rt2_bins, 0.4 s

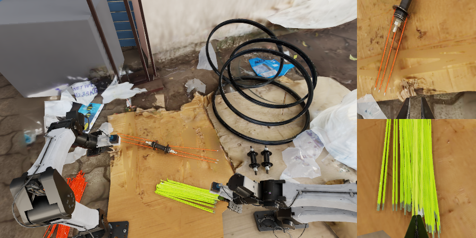R 91 -131 32, 20 53 -82, 94 -33 2, 2. L 306 343 145, 23 -42 -88, -97 0 -25, 16. Camera -125 37 838, 64 -1 -77, -6 -100 -3

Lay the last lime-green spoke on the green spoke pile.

0 128 128 128 127 127 128 254 128 128 128 128 128 128 212
